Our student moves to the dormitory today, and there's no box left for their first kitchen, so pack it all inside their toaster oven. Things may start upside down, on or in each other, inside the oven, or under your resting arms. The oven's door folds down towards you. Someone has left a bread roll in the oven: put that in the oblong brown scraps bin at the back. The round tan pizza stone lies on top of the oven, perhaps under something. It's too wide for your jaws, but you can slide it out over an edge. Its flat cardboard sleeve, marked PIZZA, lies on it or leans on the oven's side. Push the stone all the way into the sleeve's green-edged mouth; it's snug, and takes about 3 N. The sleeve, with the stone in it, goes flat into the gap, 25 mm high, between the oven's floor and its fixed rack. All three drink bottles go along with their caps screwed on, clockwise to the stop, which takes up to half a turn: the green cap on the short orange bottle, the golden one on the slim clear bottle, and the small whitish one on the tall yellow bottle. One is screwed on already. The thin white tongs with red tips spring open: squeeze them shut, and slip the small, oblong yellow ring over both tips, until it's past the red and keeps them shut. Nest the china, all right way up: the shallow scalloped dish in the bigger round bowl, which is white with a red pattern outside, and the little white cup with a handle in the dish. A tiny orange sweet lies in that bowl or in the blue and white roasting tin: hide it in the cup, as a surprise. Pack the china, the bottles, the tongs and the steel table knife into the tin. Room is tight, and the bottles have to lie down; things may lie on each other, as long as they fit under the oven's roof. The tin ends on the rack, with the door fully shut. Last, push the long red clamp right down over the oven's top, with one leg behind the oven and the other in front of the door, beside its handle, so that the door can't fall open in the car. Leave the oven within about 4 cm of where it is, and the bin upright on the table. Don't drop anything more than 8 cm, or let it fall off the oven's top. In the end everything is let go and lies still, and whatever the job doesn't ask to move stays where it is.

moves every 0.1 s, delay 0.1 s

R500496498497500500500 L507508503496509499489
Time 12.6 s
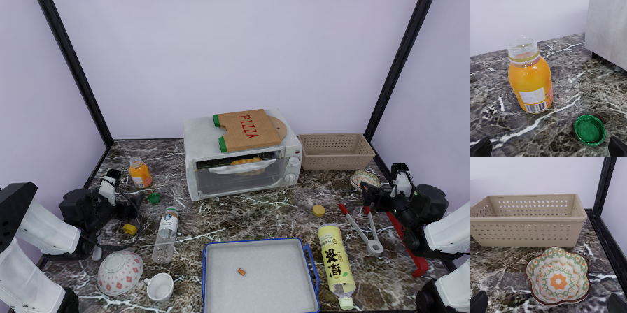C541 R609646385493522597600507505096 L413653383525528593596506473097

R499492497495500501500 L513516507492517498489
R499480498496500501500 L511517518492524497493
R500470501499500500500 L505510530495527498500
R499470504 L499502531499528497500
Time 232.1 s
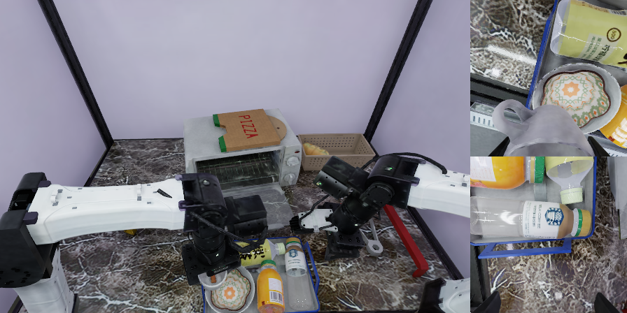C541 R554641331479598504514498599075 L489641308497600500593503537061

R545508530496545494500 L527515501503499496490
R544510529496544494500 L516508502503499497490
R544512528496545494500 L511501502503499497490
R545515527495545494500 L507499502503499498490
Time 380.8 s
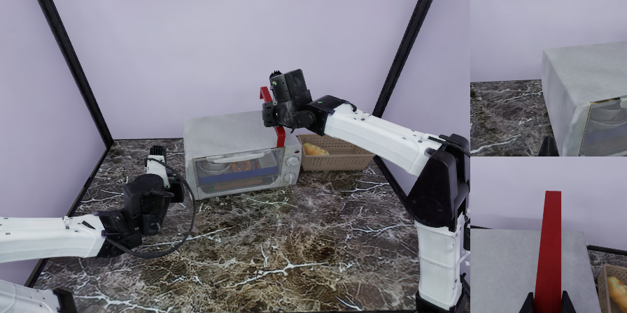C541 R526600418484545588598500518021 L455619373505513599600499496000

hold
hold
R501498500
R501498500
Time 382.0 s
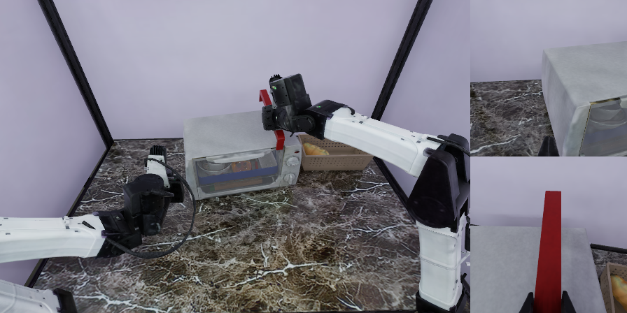C541 R525604417483545587598501519021 L455619373505513599600499496000

R499515508502496500490
R498504511503497501490
R499501514503498500490
R499504512502498499490
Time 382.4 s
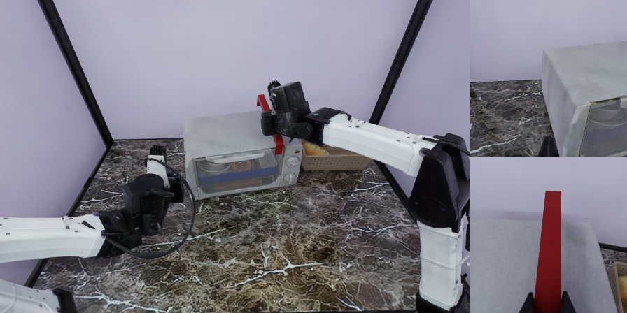C541 R525606418480544587598502521021 L455619373505513599600499496000

R499505510
R498514509497498497490
R498523508492497496490
R498526509490497495490
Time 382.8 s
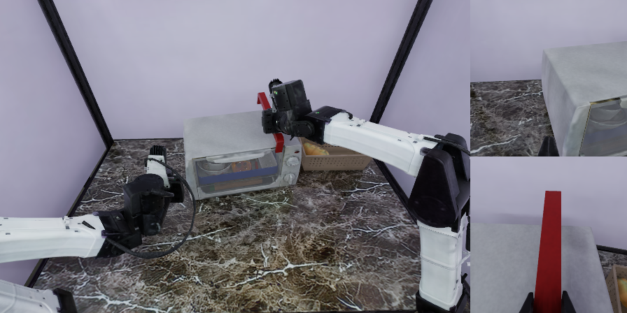C541 R525605419480544588598503521021 L455619373505513599600499496000

R500530507487498494490
R499527509488498496490
R498522510490499498490
R499525507492499498490
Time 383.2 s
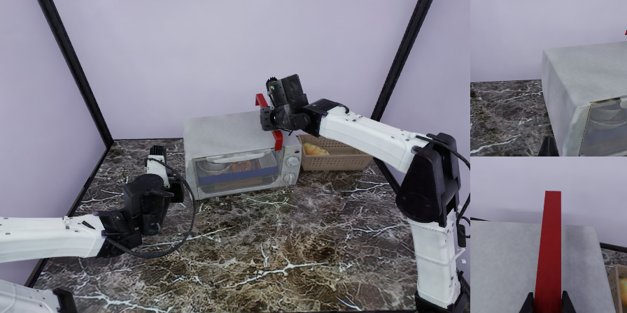C541 R524606422479550584597502523021 L455619373505513599600499496000

R501530504493500498490
R501532502493499497490
R501534501493499497490
R501537501493499497490
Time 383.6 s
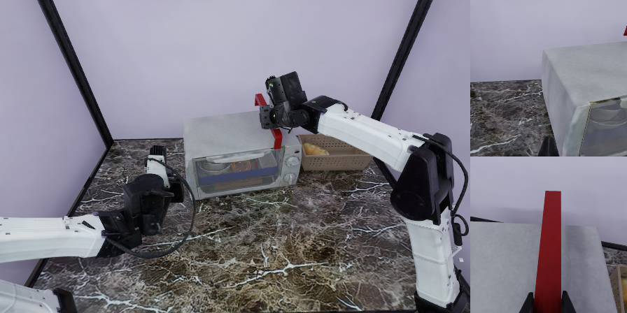C541 R524606422479551584597503523021 L455619373505513599600499496000

R502539501492499496490
R502541500492499496490
R502537501492500496490
R502538502492500496490
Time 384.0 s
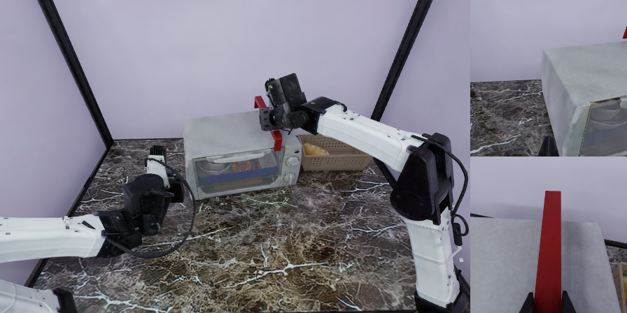C541 R524608422479553582597503523021 L455619373505513599600499496000

R502537504492500497490
R502535504493500497490
R502531504493500497490
R502527503494500498490
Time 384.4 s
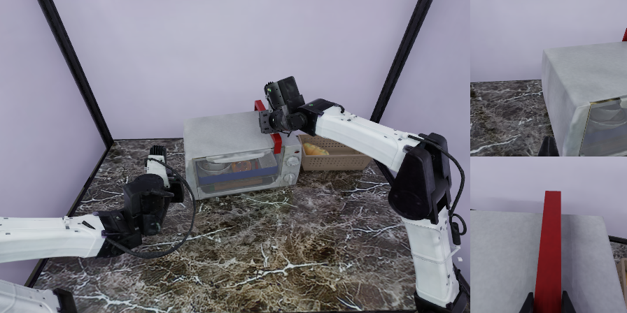C541 R524611422480555581597502522021 L455619373505513599600499496000

R502525503495500498490
R501523503495500498490
R501523503496500498490
R502521503496500498490
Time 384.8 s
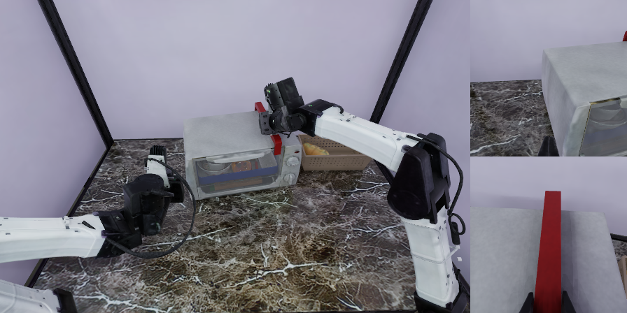C541 R524614422480556580597502522021 L455619373505513599600499496000

R501515502497499498490
R501508500
R501506499
R501506499
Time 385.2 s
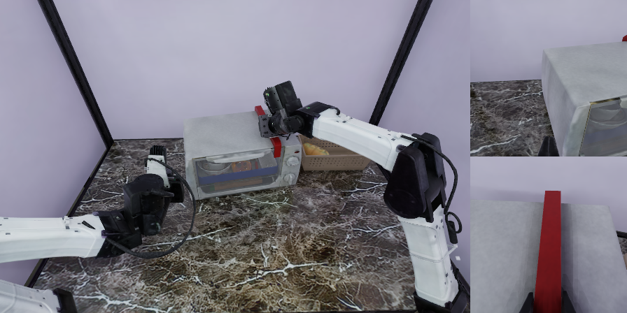C541 R524616423481558579598502522021 L455619373505513599600499496000

R501506499
R501506499
R501506499
R501506500
R502506500
R502506500
R502506500
R501506500
R501505500499500499538
R501505499499500499538
R501505500499500499534
R500503499
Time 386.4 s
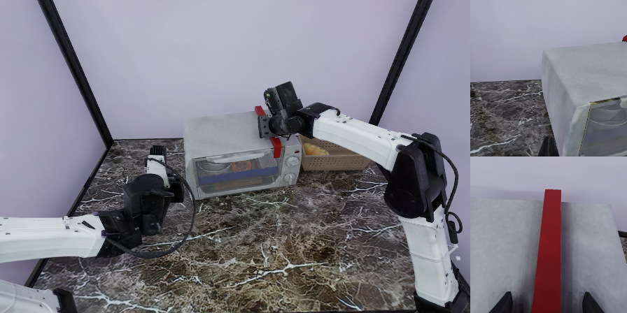C541 R524617423480558579597502523057 L455619373505513599600499496000

R499503497
R499502497
R499503497
R499502497
R500503498
R504497491498501498500
R507491484496501497500
R509478476496501497500
R511465467497501497500
R508453464499500499500
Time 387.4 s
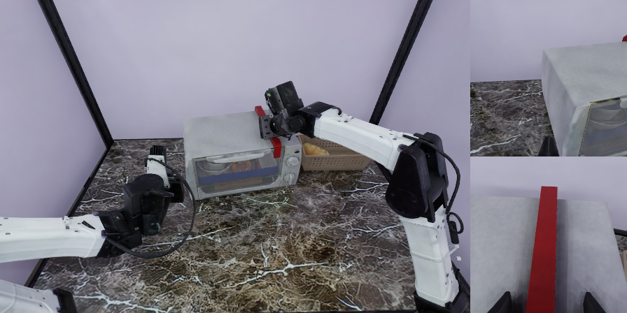C541 R527617420483561577598500522058 L455619373505513599600499496000

R504440464502500502500
R503432469506499506500
R504427475509499509500
R513429475509498510500
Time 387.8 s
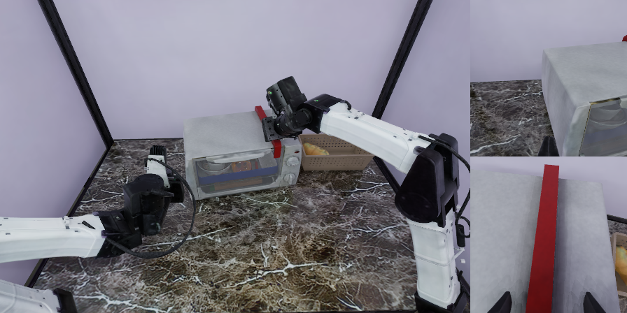C541 R528611411484566573597497524058 L455619373505513599600499496000

R519434473509497510500
R529445467507494509500
R538455463506493507500
R543463460506491506500
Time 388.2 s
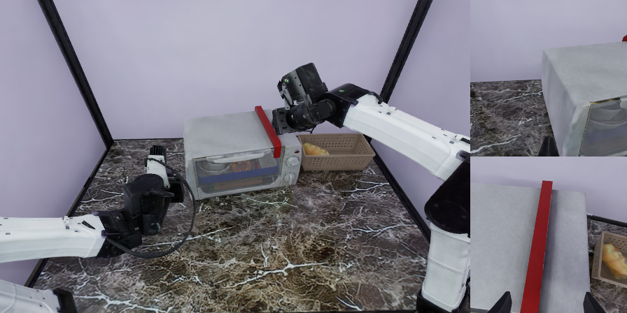C541 R536601402479565573596501527058 L455619373505513599600499496000

R543465459507491506500
R539470456508489506500
R534474456510489506500
R530481459510489505500
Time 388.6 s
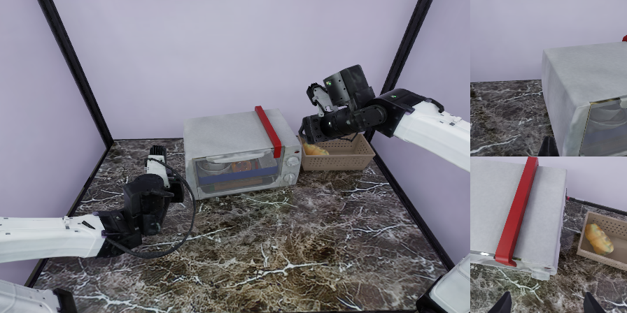C541 R552600387475566570594501533058 L455619373505513599600499496000

R525485463510490505500
R517486473510491504500
R513487480510493504500
R504483491510494504500
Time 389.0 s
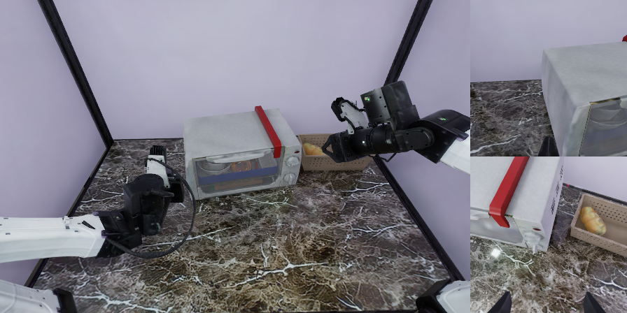C541 R562603375471566569592501538058 L455619373505513599600499496000

R499480499510496505500
R495477504510497505500
R494477505510497505500
R495477505509498505500
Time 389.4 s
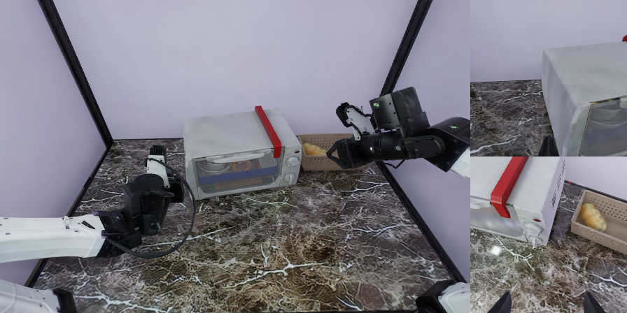C541 R563604374470566568592500540058 L455619373505513599600499496000

R495477505509498505500
R496478505509499505500
R497482504507499504500
R498488503505500503500
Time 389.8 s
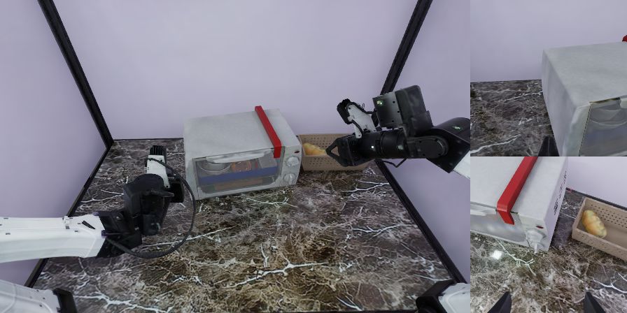C541 R562599374466561572591501542058 L455619373505513599600499496000

R499495502
hold
hold
R500502500
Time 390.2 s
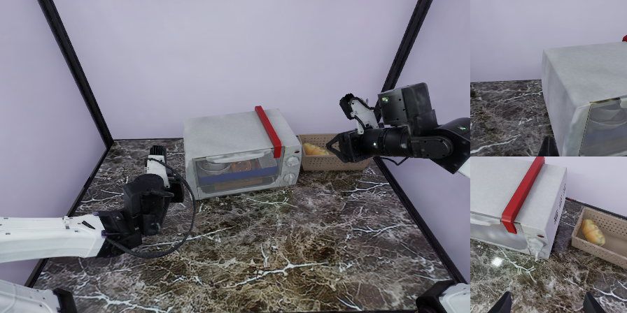C541 R562598375465558573591501542058 L455619373505513599600499496000

R500502500
R500502500
R500502500
hold
R500502500
hold
R500502500
R500502500 L500500500500500500540
L500500500500500500540
L500500500500500500540
L500500500500500500519
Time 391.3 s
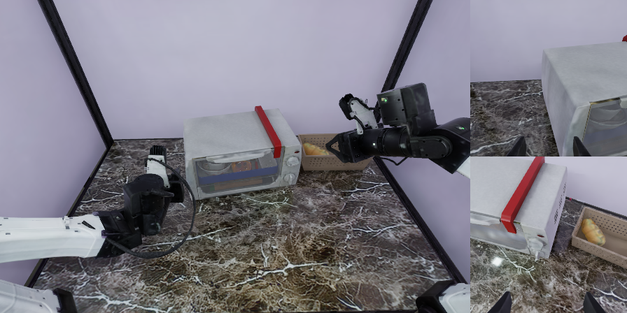C541 R562598375465559573591501542058 L455619373505513599600499496043

L500500500500500500515
L500500500500500500506
hold
hold
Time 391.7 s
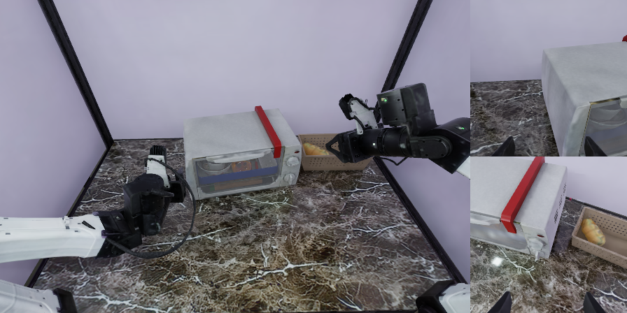C541 R562598375465559573591501542058 L455619373505513599600499496058

hold
hold
hold
hold
hold
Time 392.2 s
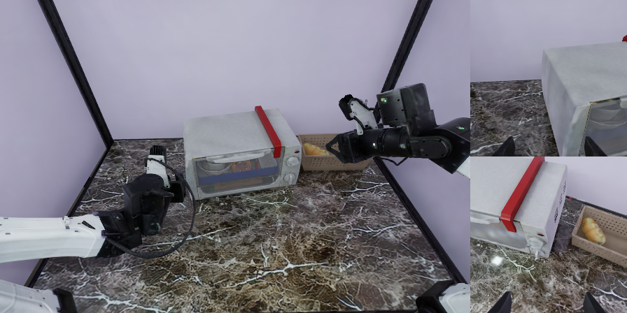C541 R562598375466559573591501542058 L455619373505513599600499496058

hold
hold
hold
hold
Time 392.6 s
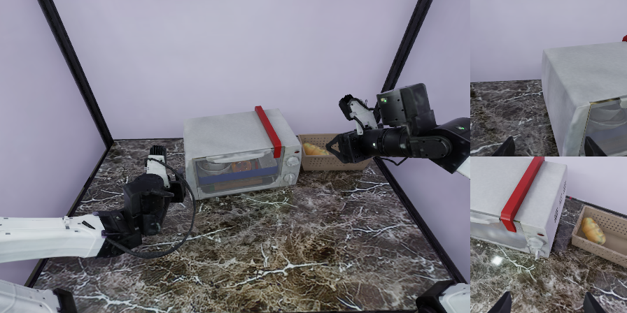C541 R562598375466559573591501542058 L455619373505513599600499496058

hold
hold
hold
hold
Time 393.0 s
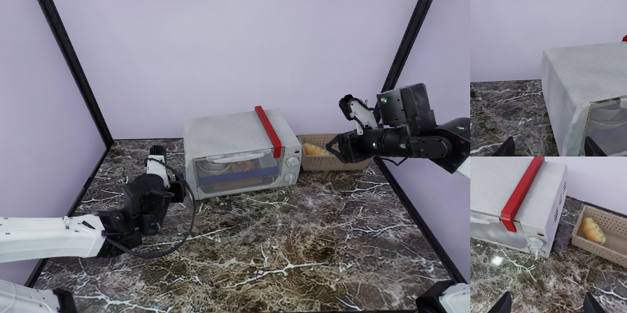C541 R562598375466559573591502542058 L455619373505513599600499496058

hold
hold
hold
hold
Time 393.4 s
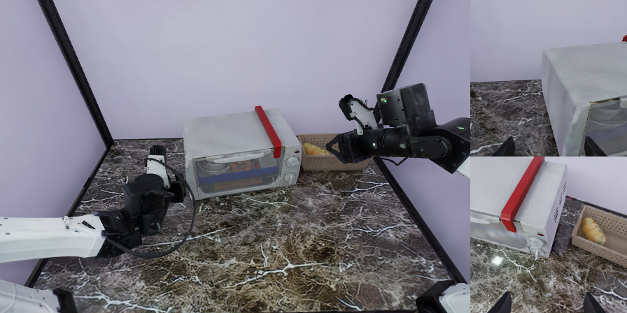C541 R562598375466559573591502542058 L455619373505513599600499496058

done
